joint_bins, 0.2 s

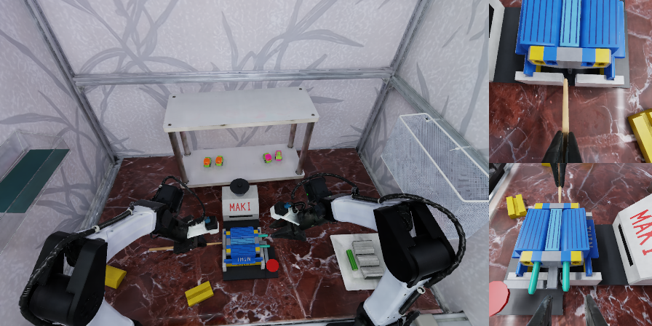R joints 13 98 51 -23 -54 -65, 286 -96 94, 0 84 -55, 100 -1 -2, 27. L joints -15 91 53 -38 32 66, 264 134 81, 3 -57 -82, -100 -6 0, 5. Camera -116 22 828, 70 -4 -72, -6 -100 0

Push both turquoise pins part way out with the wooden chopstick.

128 128 128 128 128 128 75 146 139 132 145 121 108 0
